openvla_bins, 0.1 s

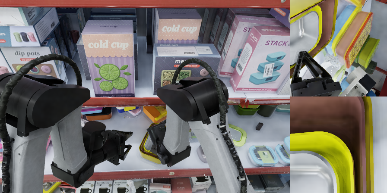R 82 212 807, 7 13 99, 91 40 -12, 14. L -56 155 676, 59 -10 80, 10 -98 -19, 47. Camera 757, 1 -73 -68

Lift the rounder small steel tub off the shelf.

137 124 121 131 121 117 103 140 127 131 129 130 130 125
